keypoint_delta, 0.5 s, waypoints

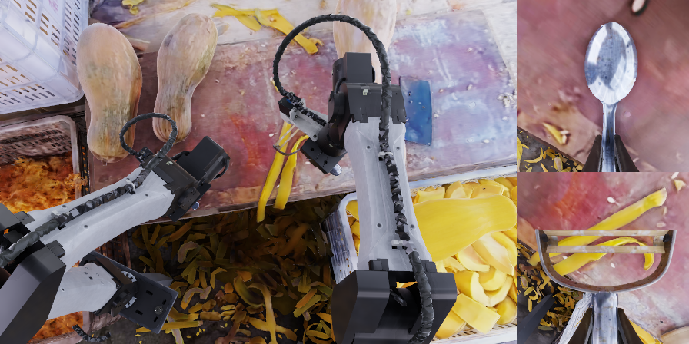R 119 648 215, -15 99 7, 67 5 74, 23. L -157 745 153, -17 97 17, 69 -1 72, 13. Camera 1078, 1 96 26, 100 -1 0

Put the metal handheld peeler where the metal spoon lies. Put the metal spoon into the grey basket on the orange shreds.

R458492496515502517482499485 L498449498491500492508500511
